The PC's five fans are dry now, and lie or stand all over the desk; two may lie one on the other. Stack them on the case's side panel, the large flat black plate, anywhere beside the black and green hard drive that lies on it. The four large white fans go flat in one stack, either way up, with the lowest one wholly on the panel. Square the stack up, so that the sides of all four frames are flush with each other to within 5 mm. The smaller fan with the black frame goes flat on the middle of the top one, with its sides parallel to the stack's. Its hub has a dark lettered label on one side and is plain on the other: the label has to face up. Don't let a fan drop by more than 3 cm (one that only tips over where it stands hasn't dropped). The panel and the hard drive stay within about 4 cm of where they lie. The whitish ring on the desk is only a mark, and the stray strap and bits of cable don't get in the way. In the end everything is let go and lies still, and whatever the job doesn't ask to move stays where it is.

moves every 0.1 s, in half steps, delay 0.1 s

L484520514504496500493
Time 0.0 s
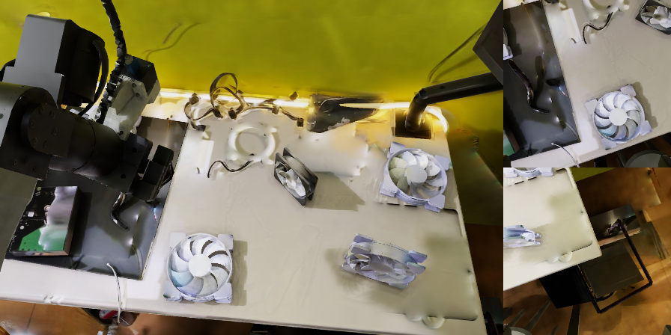C558 R592617267523588541590497457094 L465618321517589541592500461093

L465540530508494497493
L453552542512492497495
L468526538516498496500
L475518543522500495500
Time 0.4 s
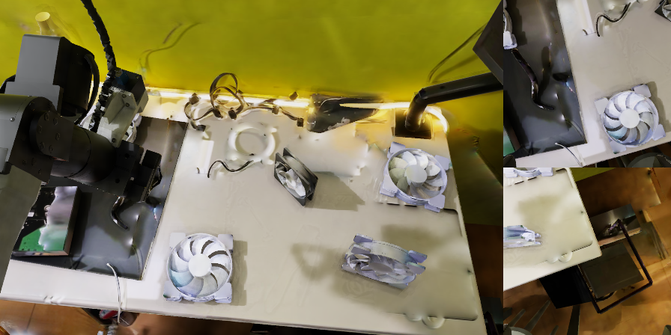C558 R592617267523588541590497457094 L458627323514591540595500467086

L472520548526500495500
L460536551524498495500
L471520544522500495500
L474516548524502495500
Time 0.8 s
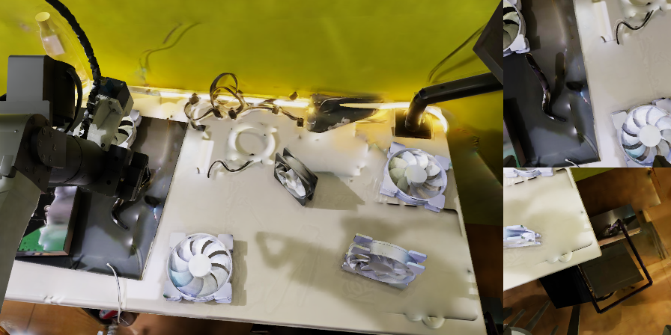C558 R592617267523588541590497457094 L452635328513588545596500471086

L470520552524500495500
L460536555524498495500
L473522546520500496500
L472522550522500497500
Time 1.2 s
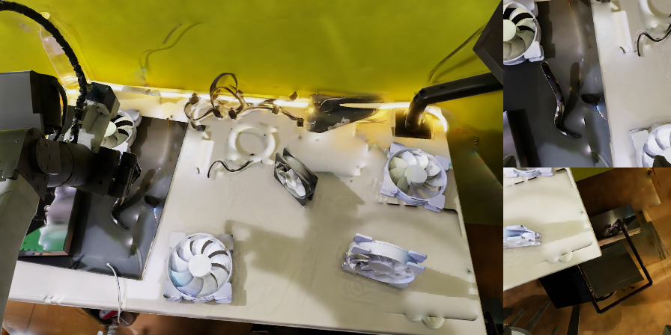C558 R592617267523588541590497457094 L446642334513585551597500475086

L469528556522500497500
L457544560522498495500
L468532548516500496500
L468526552520500498500
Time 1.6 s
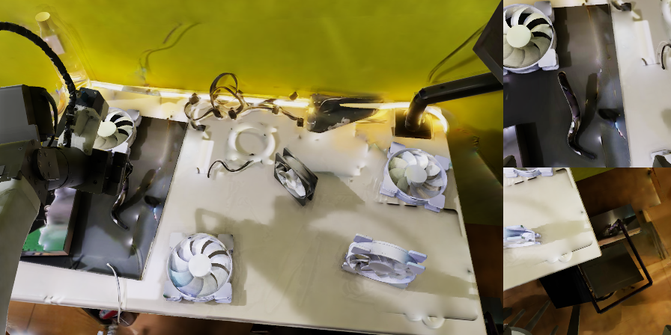C558 R592617267523588541590497457094 L440649339512582556598500479086

L467524556522500497500
L457540560522498497500
L467532546518500498500
L468528548520500498500
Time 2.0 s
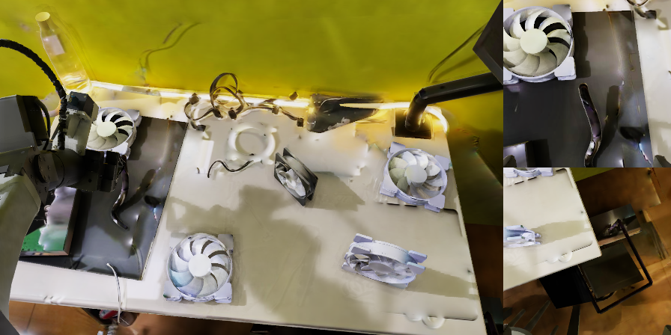C558 R592617267523588541590497457094 L433657345511579561599500483086

L464524555524498497500
L457534558522496497500
L465530547518498498500
L471520544518500498500
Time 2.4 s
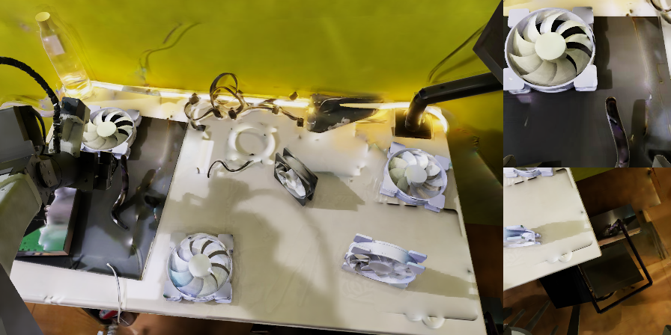C558 R592617267523588541590497457094 L427664351509575565599499487086

L475510541520500498500
L476512537518500498500
L482516530514500496500
L485510526512500497500
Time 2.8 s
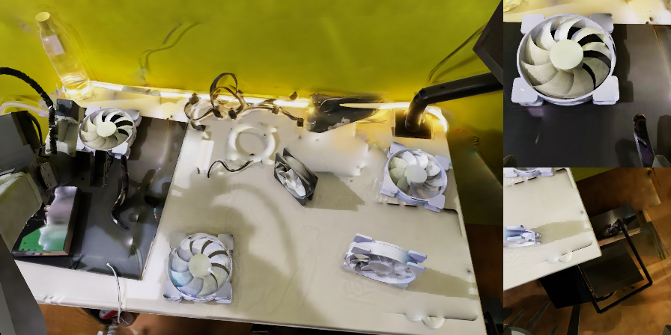C558 R592617267523588541590497457094 L423668356508572569599500488086

L489506524512500497500
L488506520510500497500
L490508517510500497500
L490510515508500497500
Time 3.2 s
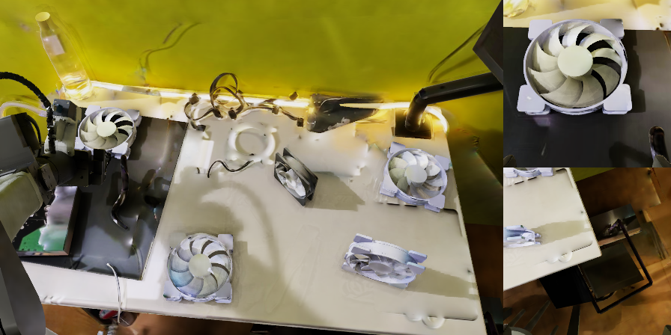C558 R592617267523588541590497457094 L421670358507569572599500489086

L492510515508500497500
L494506513505500495500
L497502510505500495500
L499500506503502496500
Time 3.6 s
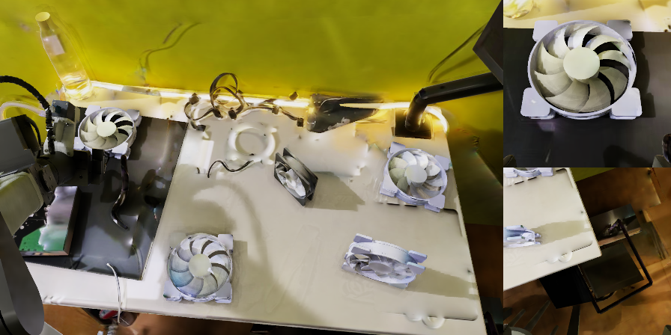C558 R592617267523588541590497457094 L419672360507568573600500490086

L501498506
L501498506
L501500506
L501500506
L501498506
L501498506
L501498506
L501498506
L501498506
L501498506
L501498506
L501498506
L501498506
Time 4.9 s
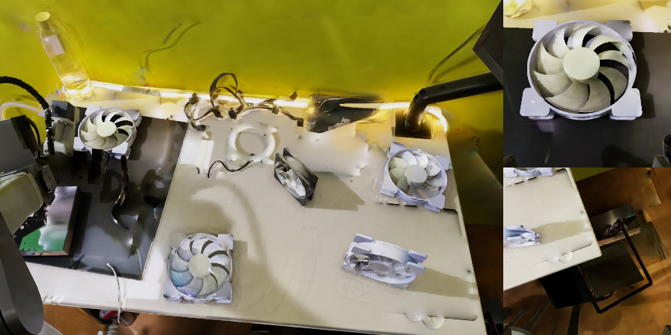C558 R592617267523588541590497457094 L419672360507568573600500490086

L499496506
L499496504
L499494504
L499494504
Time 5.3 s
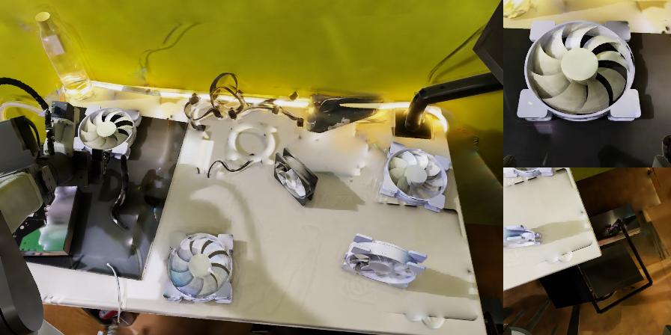C558 R592617267523588541590497457094 L420673360509568573599498489086

L498496502
L498496502
L498496502
L498496502
L498496502
L498496502
L498506531494498503500
L499518559486498504500
L497520561484498504500
L503532560480498504500
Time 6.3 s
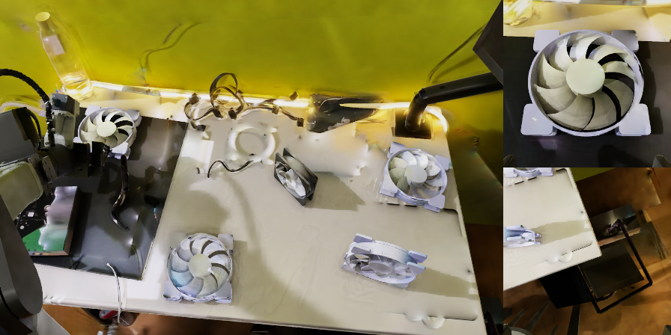C558 R592617267523588541590497457094 L419673366509569572599499489086

L500542552476496503500
L499536538478496503500
L500542516482496502500
L501544496486496502500
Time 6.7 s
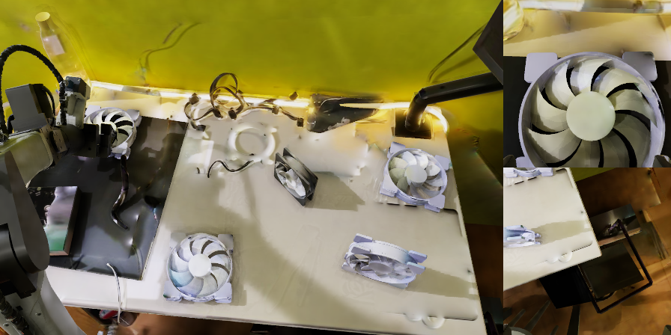C558 R592617267523588541590497457094 L419678376508573567599499489086

L504548485484496502500
L507552477480498500500
L508552469478498501500
L509556461476498499500
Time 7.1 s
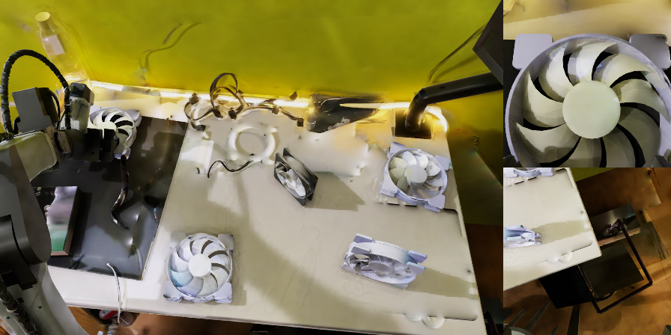C558 R592617267523588541590497457094 L419682376508576564599498490086

L533564444471500493500
L557572426467504490500
L570572411465504490500
L578570400462502489500
R476510515502498504460 L572570396463500491500
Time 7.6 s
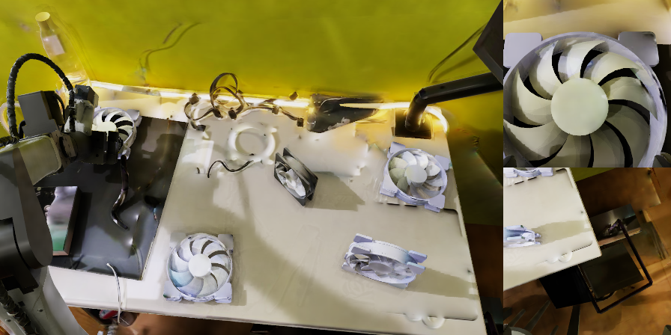C558 R592617267523588541590497457094 L422682374508575565599500489086

R451518530505498505460 L560570398463498491500
R430526541505496509461 L550568399463496491500
R445512531507502507480 L541570406463496491500
R449508530511506507490 L539570405463496491500
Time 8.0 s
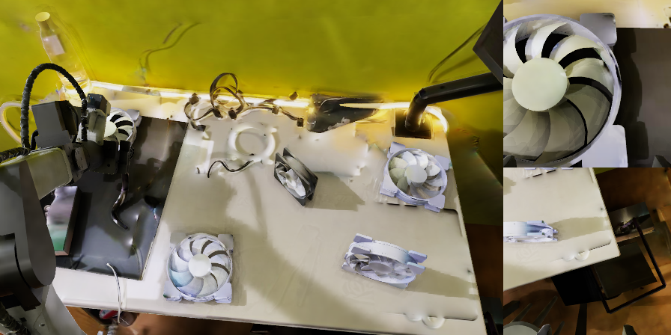C558 R584622272516589542593501462040 L428682369508576565599500488086

R448510535511506507500 L538570403461496491500
R432516541511504509500 L534548415471496495500
R450510532511506507500 L525522441482498498500
R454510534511508507500 L524524435482496498500
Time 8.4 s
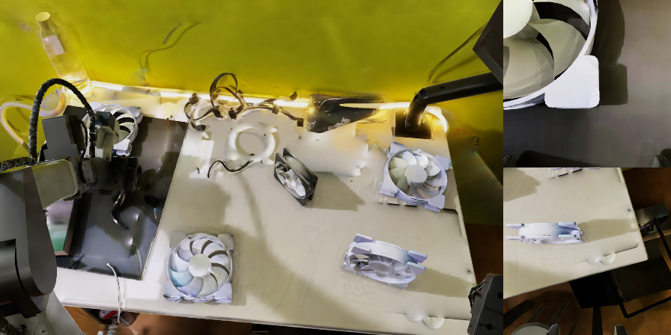C558 R573626277511589544593506464035 L432688360510581558599496489086

R450508536513508506500 L522524433482496500500
R437512544513504508500 L523524427482496500500
R450508536511506507500 L520524435482496500500
R454510538511506507500 L516524436482496500500
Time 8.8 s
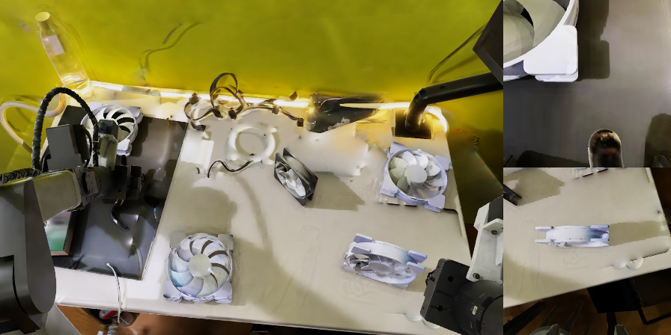C558 R563629283507588546593510466035 L434688355510581557599496489086

R451514542511506509500 L514524434482496500500
R437524548509504509500 L515524428482496500500
R451520542507506507500 L514524434482498500500
R451518544509506509500 L512524434482498500500
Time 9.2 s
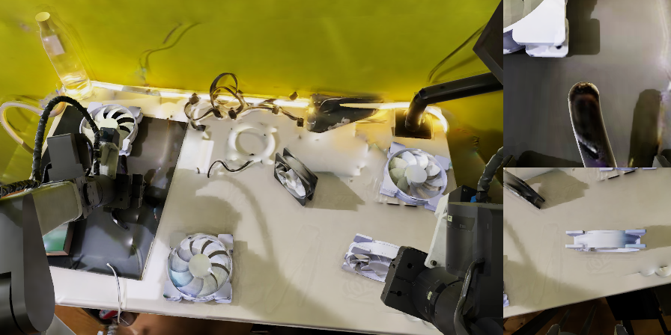C558 R553632288503587549593516468035 L436688350509582557599496490086

R449518547511506509500 L512522432484496502500
R436522550511504511500 L511522426484496502500
R449516545509504507500 L510522432484496502500
R449516547509504509500 L506522437484496502500
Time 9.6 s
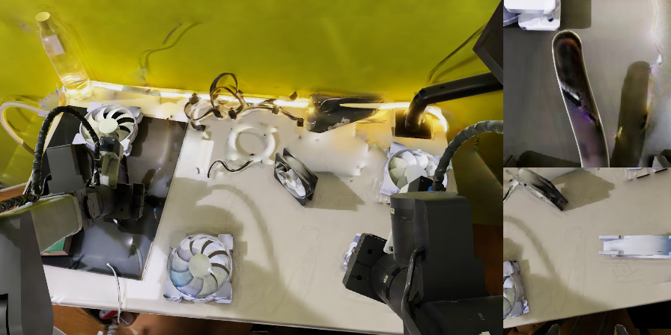C558 R543636294498586552593521469035 L437688345509582557599496490086

R448516549509506509500 L504522437484496502500
R434522552509504511500 L504520431484496502500
R449520543509504507500 L504520437484496500500
R449520543509504507500 L503520443484498500500
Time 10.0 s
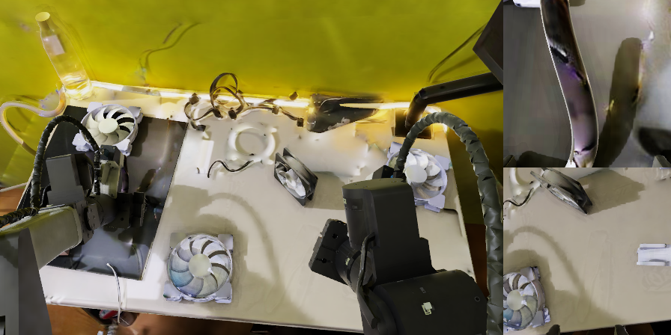C558 R533640301493584554592526471035 L437689340508582557599496491086

R445516547511504509500 L502520447486498502500
R434520552511502511500 L500520448486498502500
R447516545509502509500 L502520449486498500500
R447514547511502509500 L501518460486498500500
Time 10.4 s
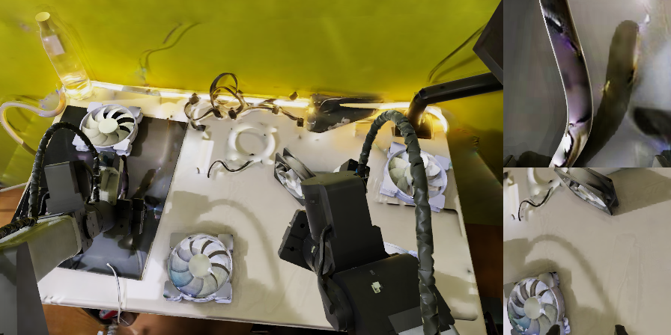C558 R524644307489583555591530473035 L438689337508582556600497491086

R442512550511502509500 L502516468488498501500
R428516555511502511500 L503514471490498501500
R441510548511502509500 L503514471490498501500
R442500551513502510500 L499492490498500502500
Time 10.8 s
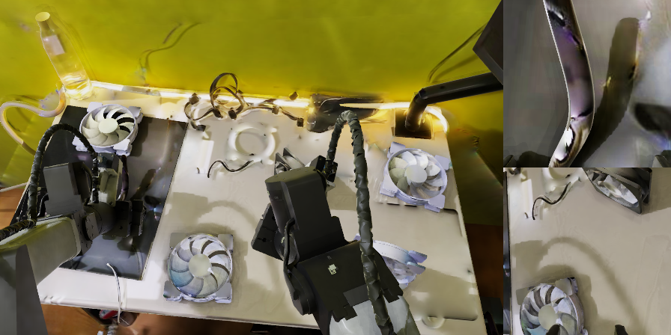C558 R514651312485582556591534474035 L437689337508582556600497491086

R438492556518502512500 L497470508509500505500
R427496563518502514500 L493450527519500506500
R440498552513502510500 L494446531521500505500
R440500552513502510500 L495440527517500504500
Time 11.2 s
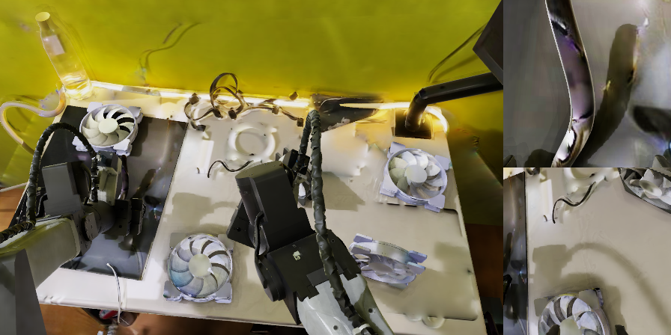C558 R504654318481579558589539477035 L437687338507581559600498491086

R436498556514502512500 L496434519513502504500
R425500562516500514500 L499430510508502503500
R438500552514500512500 L500446502
R438502550514500512500 L500458482504500500494
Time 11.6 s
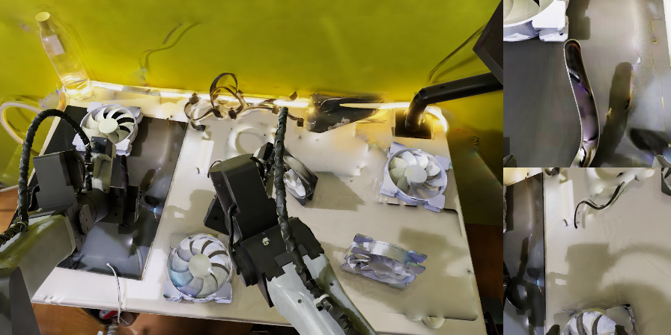C558 R495658324477576560588543479035 L436678342506576565600500491086

R432500553514500512500 L499468462504500500494
R419502560514500514500 L498466450508500499500
R431500547512500513500 L500476452506502499500
R435504546512500513500 L501500445508504499500
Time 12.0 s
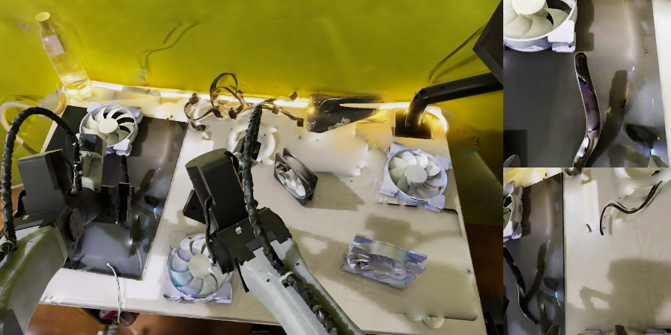C558 R485661331472573562586548482035 L435671339506572569600499492081

R433502548512500513500 L503516439512504499500
R422504558514498514500 L501522429518504500500
R433506547512498513500 L502506453520504502500
R433510543509498511500 L500496464525506503500
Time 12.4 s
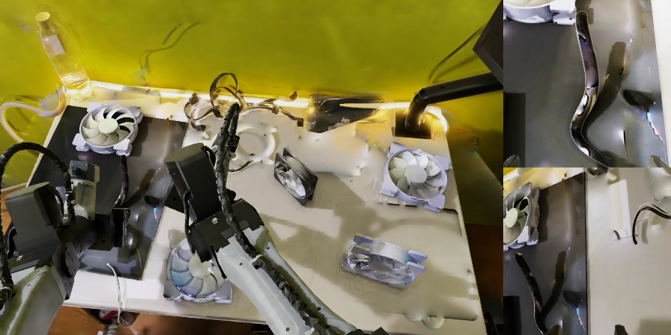C558 R475665338468570564584552484035 L435675328507569572600497494081

R433506545510498513500 L500496466527508503500
R429502547512498513500 L499502456525506503500
R436506538510498513500 L505500461523508503500
R453504526507498509500 L507494477519510504500
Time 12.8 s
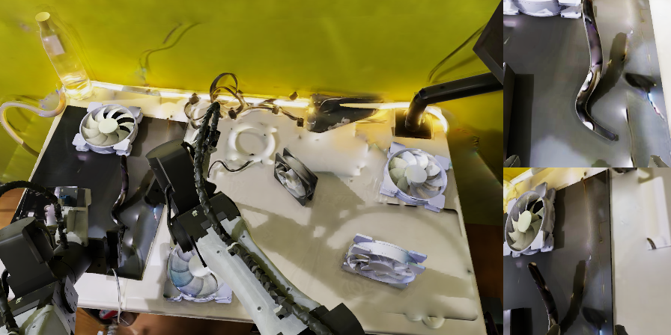C558 R466668344465566566582556487035 L433676322506561579600497495081

R460504521505500507500 L509494491512510503500
R464502519505500507500 L510496497506508503500
R464504517505500507500 L508498499504506503500
R469508514505500505500 L508500497502504504500
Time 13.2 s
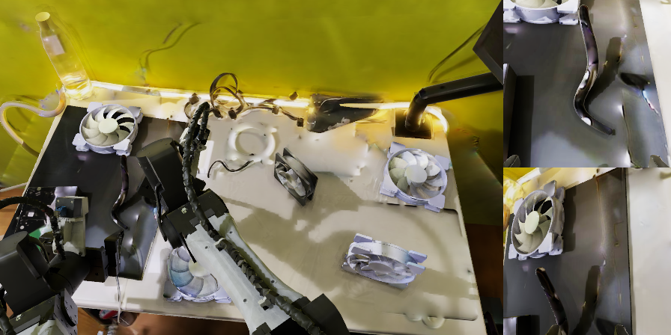C558 R461670347463565567580559488035 L433675320508557582600497492081

R471508512505500505500 L506502497
R473504513505500505500 L505502495
R473502513505500505500 L505502495
R474500515507500505500 L505502495
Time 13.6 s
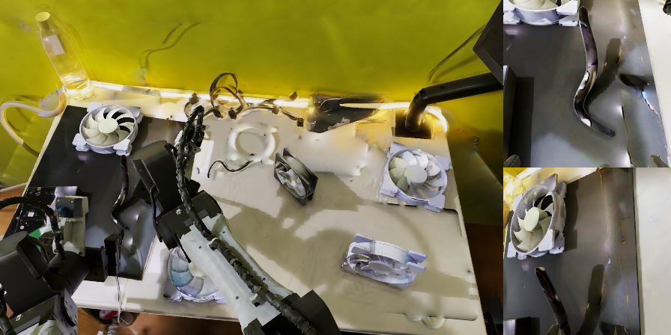C558 R458672347462564566580559488035 L433675320508556582600497492081

R477500513504500503500 L505502495
R481498508 L505502495
R485496508 L505504495
R489498505 L505504495
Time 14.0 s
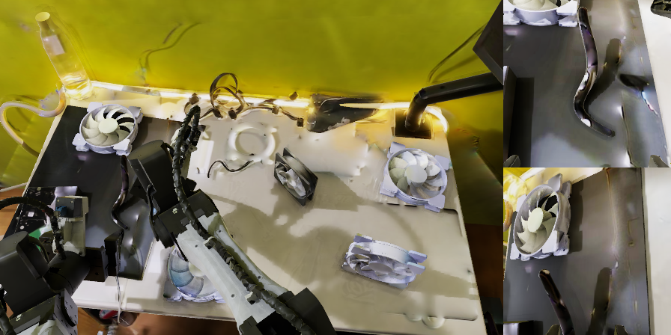C558 R456673348461563567579560489035 L433675320508556582600497492081

R491498505 L506502497
R490500503 L504502498
R491500505 L504500498
R491500505
R491500505 L504500498
R490500503 L504502498
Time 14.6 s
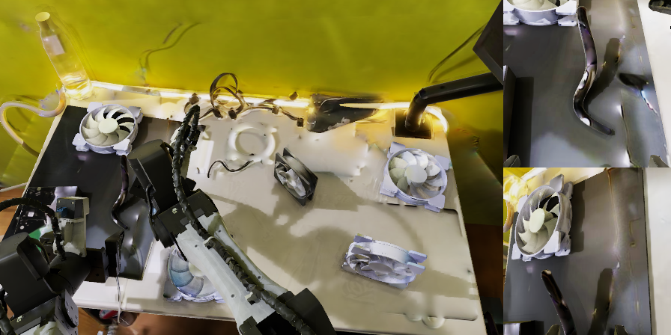C558 R456672349461563567579560489035 L433675320508556582600498492081

R490500503 L504502498
R492500503 L504502498
R492500503 L504502498
R493500505 L504502498
R493500505 L504502498
R495500505 L504502498
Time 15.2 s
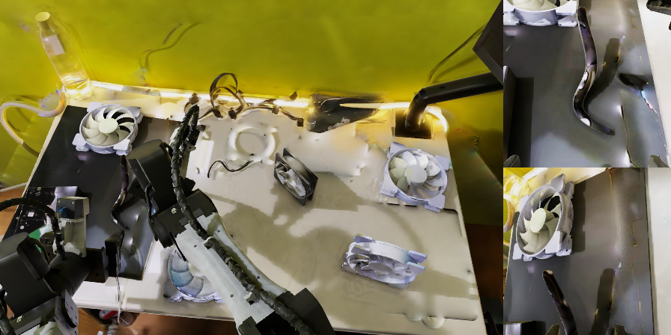C558 R456672349461563567579561490035 L433675320508556582600498492081

R494500503 L504502498
R494500503 L504502498
R494502503 L504502498
R494500503 L504502498
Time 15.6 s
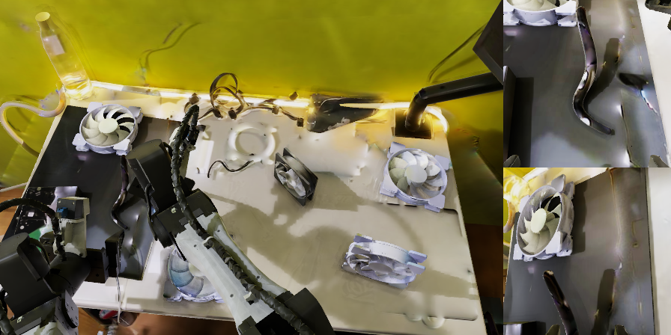C558 R456672349461563567579561490035 L434675320508556583600498491081

R494502503
R494500503
R494500503
R494500503
R494500503
R494500503
R496502502
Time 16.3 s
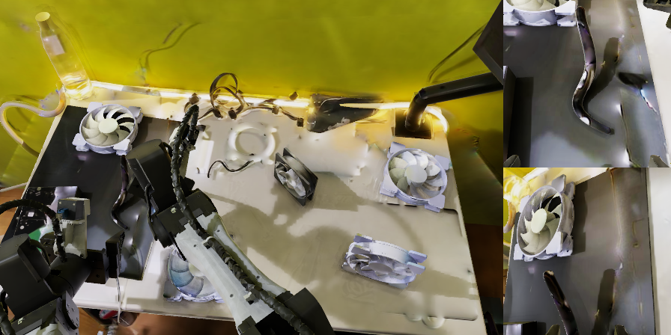C558 R456672349460563567579561490035 L434675320508556583600499491081

hold
hold
hold
hold
L493500529496500500460
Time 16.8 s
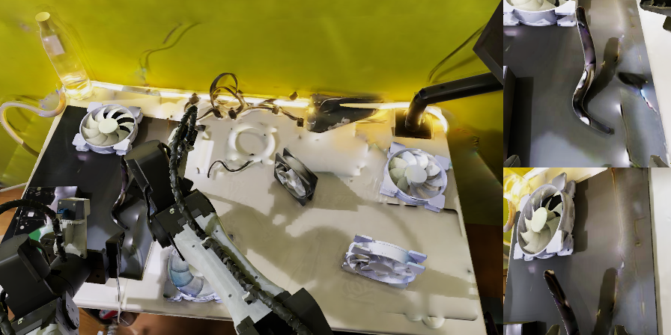C558 R455673349460563567579561490035 L434675320508556583600499491081

L487498558492500501460
L476490584490500503460
L460474600495496507467
L456464604499492508476
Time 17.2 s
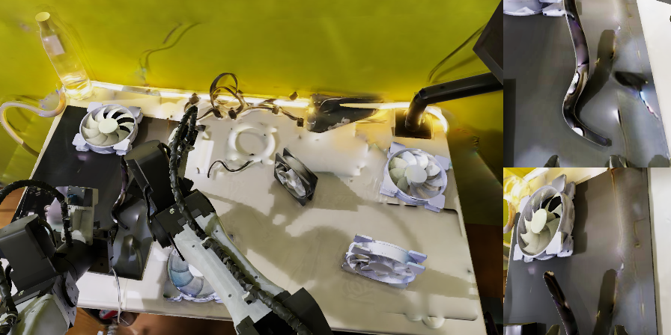C558 R455672349461562568579561490035 L435678326513563577599495487024

L458466602499492508493
L464478597495492507500
L463484595491492505500
L465488591488494503500
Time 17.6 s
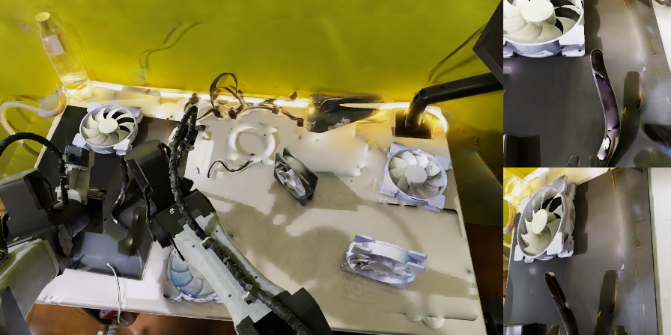C558 R455672349461562568579561490035 L430674342511565576599499487008

L467492589486494502500
L470498584484494502500
L474502580484494500500
L474504580482494500500
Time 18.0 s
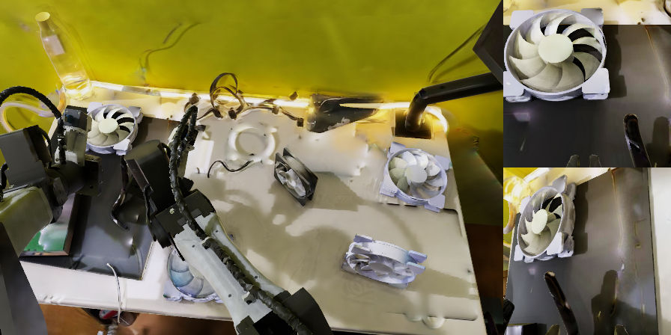C558 R455672349461562568579561490035 L426671357510568573599500486008

L474506580482494500500
L475506578482494500500
L479514577482494500500
L483522577482494500500
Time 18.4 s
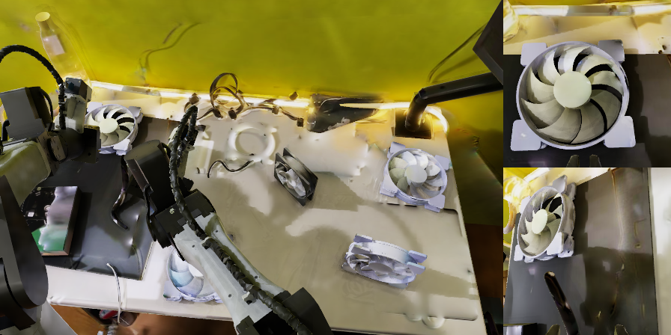C558 R455672349461562568579561490035 L422670371509572569599501486008

L487526562484494500500
L494534553486494500500
L497536543488494499500
L499534544492494499500
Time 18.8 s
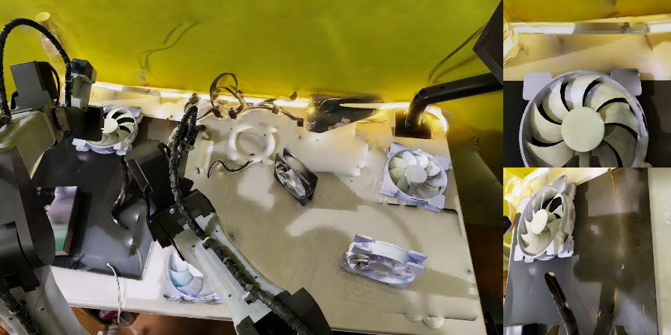C558 R455672349461562568579561490035 L422672382509575566599501486008

L498528532494494499500
L495530521496492499500
L492530515496492499500
L492532515498494500500
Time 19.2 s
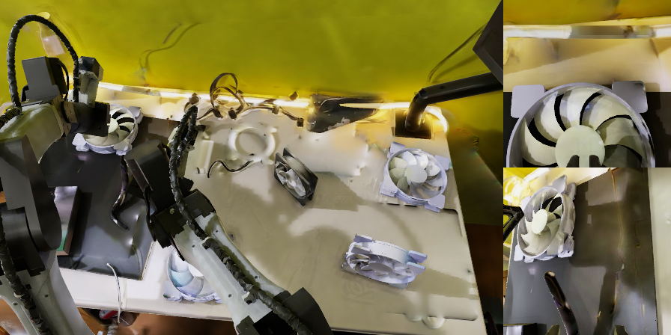C558 R455672349461562568579561490035 L423676386509576564599500486008

L492528517
L492524517
L492524515
L492528513
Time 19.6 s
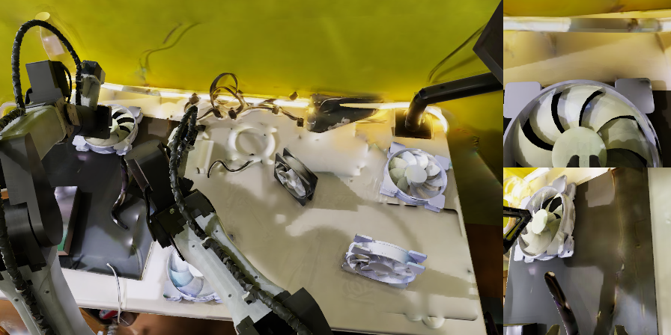C558 R455672349461562568579561490035 L422679386509577563599499486008

L493532511
L493534507498494500500
L495530505496494500500
L494528503496494500500
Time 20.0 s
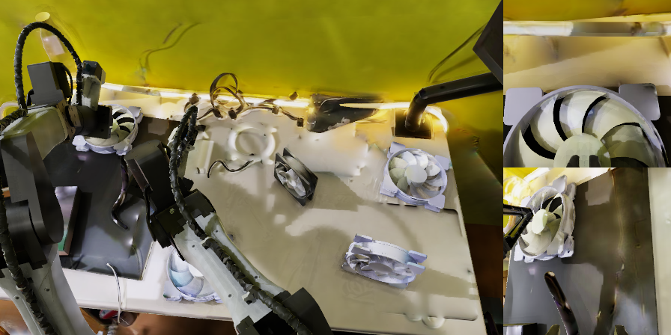C558 R455672349461562568579561490035 L422680388509576564599500486008

L494524503496494500500
L494524503496494499500
L494524503496496499500
L494524503
L494524503
L494522503
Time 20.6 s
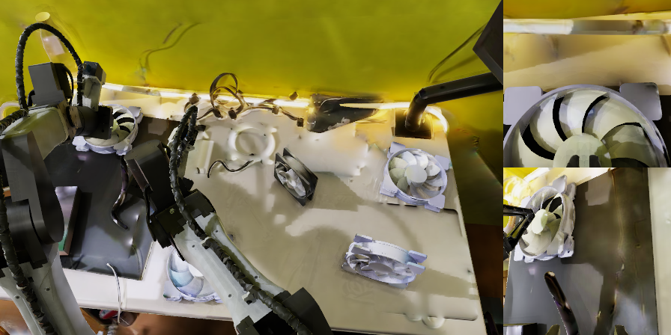C558 R455672349461562568579561490035 L422680388509576564599500486008

L494522503
L494516503
L495506505
L495504505
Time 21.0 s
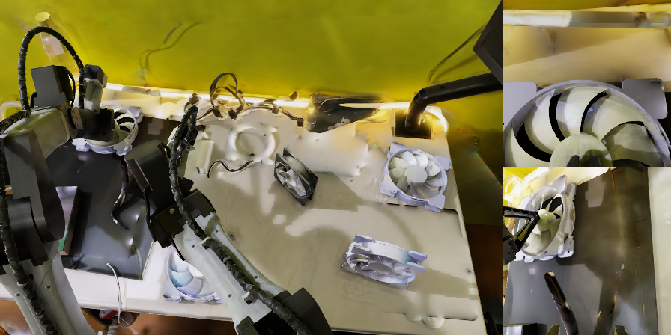C558 R455672349461562568579561490035 L422683387509577563599499487008

L495504505
L495504505
L495504505
L495504505
L494504503
L496504500
L498504500
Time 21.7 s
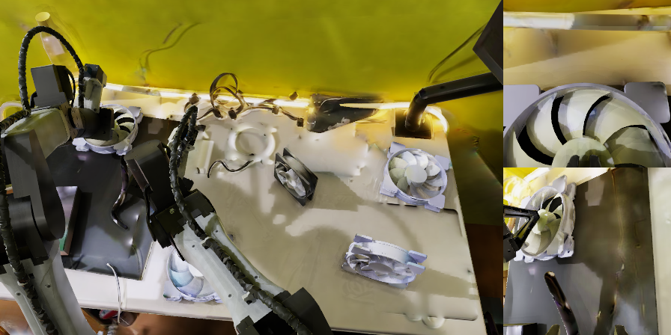C558 R455672349461562568579561490035 L422682388509577564599499487008

L498504498
L498504498
L498504498
L498504498
L498504498
L498504498
R514498496 L500524486492498499500
R527496491 L503542471484498498500
R539494487 L505560459475498497500
R542474485 L509580444469496496500
R544434495511498507500 L515582442467498494500
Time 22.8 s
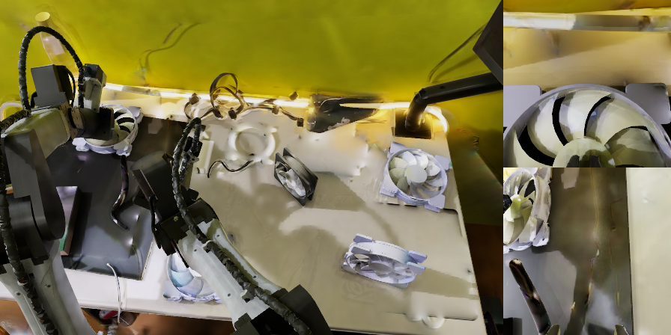C558 R458681346463567564581557486035 L422683388508577564599499488008

R542410501515498510500 L521584439465500492500
R525410503515496510500 L537590425460502489500
R511426505513496508500 L556594413458504485500
R500444502511496507500 L566596399458504485500
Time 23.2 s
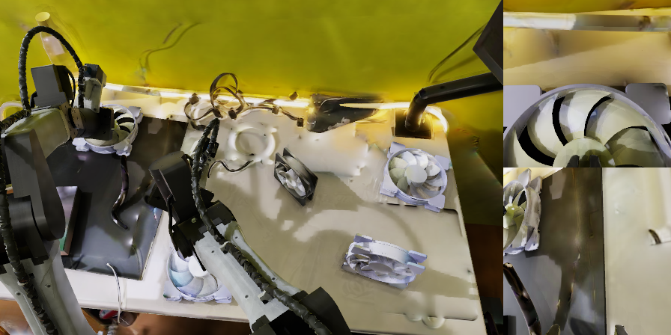C558 R465677345463566566580559486035 L422683388508577564599500488008

R500458498509496505500 L562596400456504487500
R501458496506496503500 L558596402454504486500
R500456498506496503500 L559596392454504486500
R500454498506496503500 L557596392454504486500
